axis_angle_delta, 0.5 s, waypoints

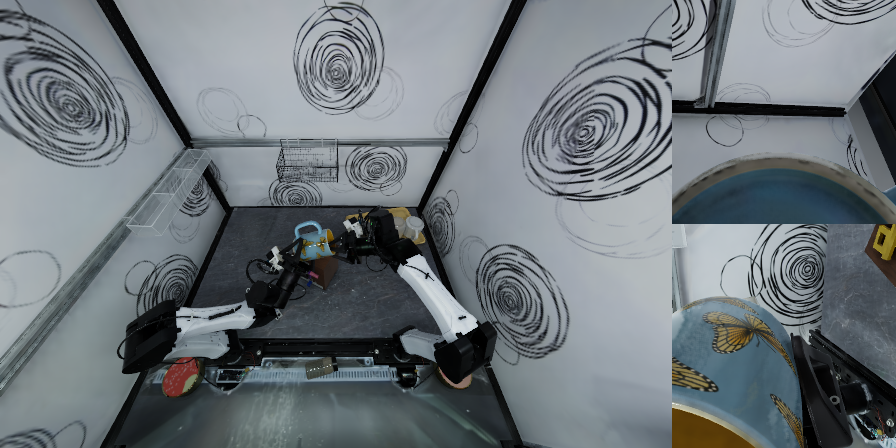R 236 -50 333, 10 94 -33, 0 -33 -94, 46. L 247 32 338, 83 -43 34, -21 32 92, 84. Camera -121 -57 892, 64 -1 -77, -1 -100 1

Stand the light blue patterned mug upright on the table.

right position: 0.5 0.3 -0.4; rotation: 0.03 -0.06 -1.00 1.5; gripper: 4.1
left gripper: 7.2
